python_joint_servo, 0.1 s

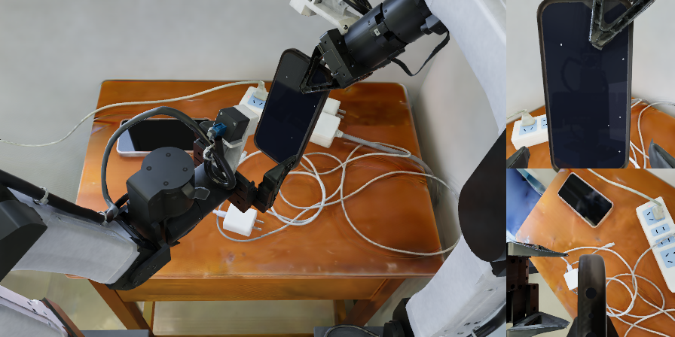R joints 7 95 93 -76 -33 -29, 322 -101 228, 11 57 -82, 66 -66 -37, 15. L joints -44 85 16 63 1 0, 273 -39 157, 70 -70 -10, -71 -71 0, 91. Camera -114 -1 699, 54 -3 -84, -2 -100 3
right.servo_j([0.115, 1.666, 1.625, -1.331, -0.573, -0.511])
right.gripper.move(0.015)
left.servo_j([-0.772, 1.478, 0.279, 1.094, 0.018, -0.003])
left.gripper.move(0.091)

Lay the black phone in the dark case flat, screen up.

right.gripper.move(0.000)
left.servo_j([-0.775, 1.492, 0.308, 1.068, 0.009, -0.032])
left.gripper.move(0.092)
